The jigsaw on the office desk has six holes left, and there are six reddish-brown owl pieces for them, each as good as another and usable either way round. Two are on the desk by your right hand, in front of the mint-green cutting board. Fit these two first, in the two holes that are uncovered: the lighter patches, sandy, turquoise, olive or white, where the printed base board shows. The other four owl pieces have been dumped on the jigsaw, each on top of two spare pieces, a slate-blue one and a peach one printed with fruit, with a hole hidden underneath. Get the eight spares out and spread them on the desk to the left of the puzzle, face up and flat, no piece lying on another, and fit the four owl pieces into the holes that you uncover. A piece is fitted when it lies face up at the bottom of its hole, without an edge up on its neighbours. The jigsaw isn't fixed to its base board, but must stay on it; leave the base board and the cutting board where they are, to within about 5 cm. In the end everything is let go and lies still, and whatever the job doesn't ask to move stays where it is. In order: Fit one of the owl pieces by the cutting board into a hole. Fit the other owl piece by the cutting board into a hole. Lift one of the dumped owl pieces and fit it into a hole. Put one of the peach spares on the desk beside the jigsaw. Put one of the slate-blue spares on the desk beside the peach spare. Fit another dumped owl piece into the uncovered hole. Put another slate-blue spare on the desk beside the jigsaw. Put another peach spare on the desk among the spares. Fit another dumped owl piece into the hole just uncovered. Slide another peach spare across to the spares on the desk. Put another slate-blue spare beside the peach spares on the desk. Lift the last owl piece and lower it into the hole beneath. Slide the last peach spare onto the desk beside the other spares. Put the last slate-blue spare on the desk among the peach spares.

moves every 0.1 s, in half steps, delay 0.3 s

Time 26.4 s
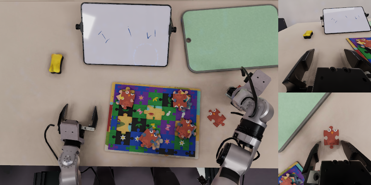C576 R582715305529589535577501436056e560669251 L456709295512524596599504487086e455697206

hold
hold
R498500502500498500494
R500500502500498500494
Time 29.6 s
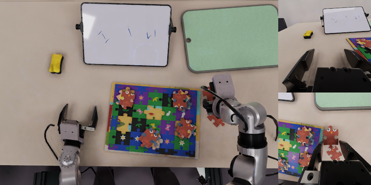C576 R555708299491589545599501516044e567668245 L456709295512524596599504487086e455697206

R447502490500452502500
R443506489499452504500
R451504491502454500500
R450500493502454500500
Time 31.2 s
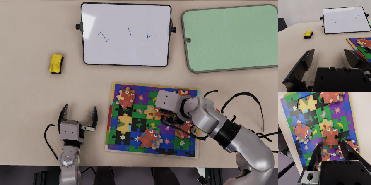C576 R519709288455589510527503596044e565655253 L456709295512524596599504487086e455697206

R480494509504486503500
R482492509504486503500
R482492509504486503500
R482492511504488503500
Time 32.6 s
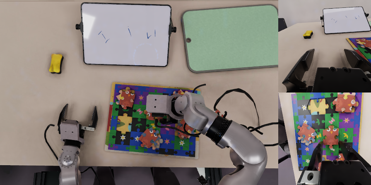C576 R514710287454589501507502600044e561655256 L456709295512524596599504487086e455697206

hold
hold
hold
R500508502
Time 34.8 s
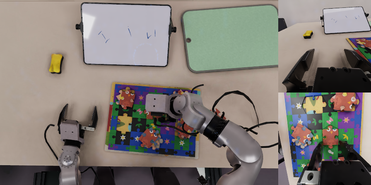C576 R513714288453588502507501600044e560658256 L456709295512524596599504487086e455697206

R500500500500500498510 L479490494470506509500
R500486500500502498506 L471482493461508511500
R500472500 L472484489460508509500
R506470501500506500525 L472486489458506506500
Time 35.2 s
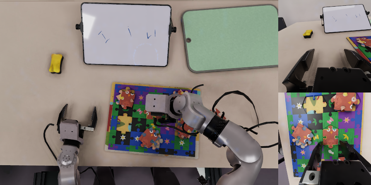C576 R513714288453588502507501600051e560658256 L454709294512529595599506485086e453696207

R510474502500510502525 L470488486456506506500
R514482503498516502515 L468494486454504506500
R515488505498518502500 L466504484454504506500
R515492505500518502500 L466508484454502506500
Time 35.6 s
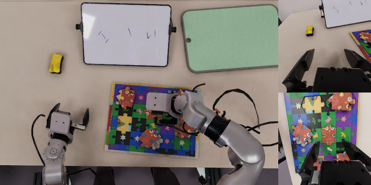C576 R515711289456590504510500599070e560656256 L450706293515551585597508478086e443692212

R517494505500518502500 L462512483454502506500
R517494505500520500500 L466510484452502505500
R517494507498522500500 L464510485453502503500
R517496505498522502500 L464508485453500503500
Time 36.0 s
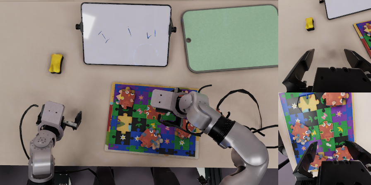C576 R518710290457590509520500598079e562655255 L445705291515571569596508472086e435685222

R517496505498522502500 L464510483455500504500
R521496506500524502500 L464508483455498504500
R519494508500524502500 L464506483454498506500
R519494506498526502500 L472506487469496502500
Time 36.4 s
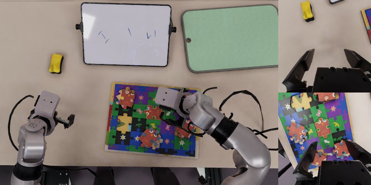C576 R522710291460591513532500595079e563656254 L440706289513588546594504466086e429674230

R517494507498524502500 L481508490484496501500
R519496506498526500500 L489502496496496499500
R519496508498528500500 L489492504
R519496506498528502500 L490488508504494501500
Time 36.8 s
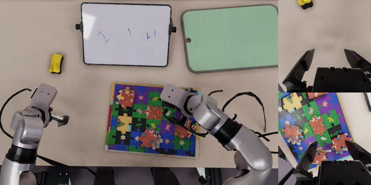C576 R526710293463591518545500589079e564656253 L436707287511596525593498464086e428664237

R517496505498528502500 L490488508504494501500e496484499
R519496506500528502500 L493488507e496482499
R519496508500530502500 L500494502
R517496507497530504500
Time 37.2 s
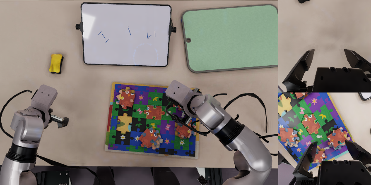C576 R530711294468592523558500581079e565658252 L435708286511597523594498465086e428664237

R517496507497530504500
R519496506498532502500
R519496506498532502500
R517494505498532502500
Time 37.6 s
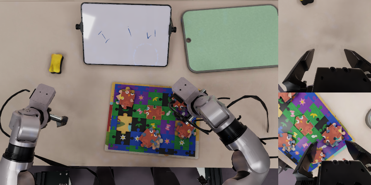C576 R534711296473592528572500570079e565660251 L435707287511596524594497466086e427663237

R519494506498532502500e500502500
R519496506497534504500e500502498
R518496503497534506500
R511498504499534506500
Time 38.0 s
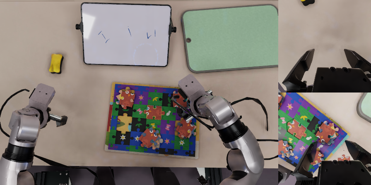C576 R538711297481593532584499555079e563664251 L435707287511596524594498466086e427662237

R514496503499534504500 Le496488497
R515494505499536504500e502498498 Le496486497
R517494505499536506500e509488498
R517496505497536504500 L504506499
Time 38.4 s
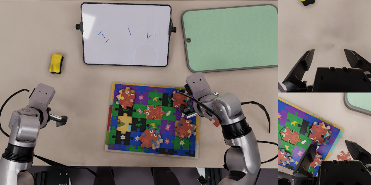C576 R542712298488593535593498536079e563665251 L434707287510596525594498466086e427662237

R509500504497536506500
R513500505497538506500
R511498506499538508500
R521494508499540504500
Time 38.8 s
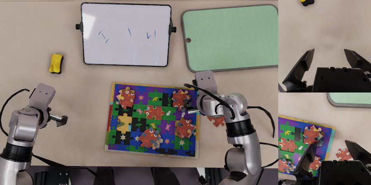C576 R547712300497593536599498514079e562666251 L435707287511596524594498466086e427661237

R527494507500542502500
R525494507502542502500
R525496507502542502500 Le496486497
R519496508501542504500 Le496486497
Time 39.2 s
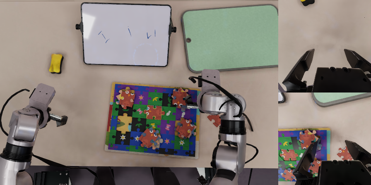C576 R549712301503594534600499494079e557672252 L435707287511596524594498466086e427661237

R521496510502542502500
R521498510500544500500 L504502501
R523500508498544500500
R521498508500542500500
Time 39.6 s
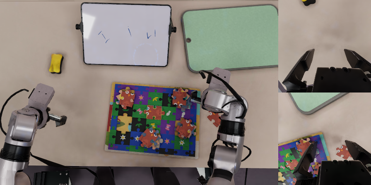C576 R554712302511594531594501465079e555674252 L435707287511596524594498466086e426659236

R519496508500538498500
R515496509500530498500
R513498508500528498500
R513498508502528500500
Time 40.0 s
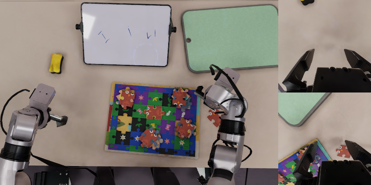C576 R559713302518595526581500442079e555673252 L435707287511596524594498466086e426659237

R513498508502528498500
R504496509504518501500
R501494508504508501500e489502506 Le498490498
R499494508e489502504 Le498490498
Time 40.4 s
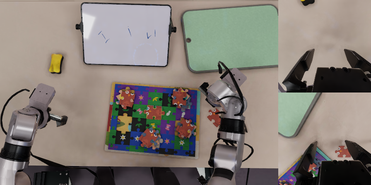C576 R562714302524595520568498427079e555672252 L435707287511596524594498466086e426659237

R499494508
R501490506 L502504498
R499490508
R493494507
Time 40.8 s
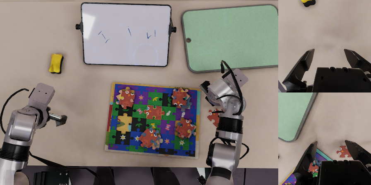C576 R562714303524595519563499423079e554673253 L435707287511596525594498466086e426658237

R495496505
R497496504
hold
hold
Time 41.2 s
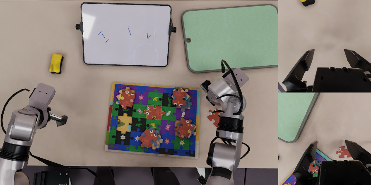C576 R563714303525595519564499423079e554672253 L435707287511596524594498466086e426658237

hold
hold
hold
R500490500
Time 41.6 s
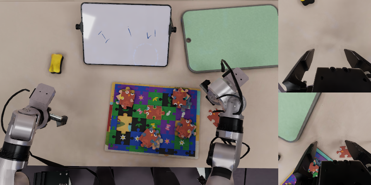C576 R562713304525595520564499423079e554672253 L435707287511596524594498466086e426658237

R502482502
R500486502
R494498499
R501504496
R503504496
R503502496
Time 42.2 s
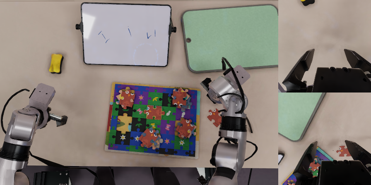C576 R562711305525594521565500424079e556670253 L435707287511596524594498466086e426658237

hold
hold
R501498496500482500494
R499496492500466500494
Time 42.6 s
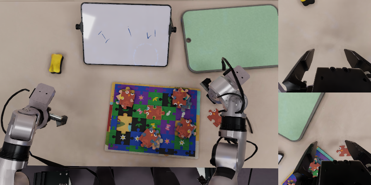C576 R563711304525595521564500424079e556670253 L435707287511596524594498466086e426658237

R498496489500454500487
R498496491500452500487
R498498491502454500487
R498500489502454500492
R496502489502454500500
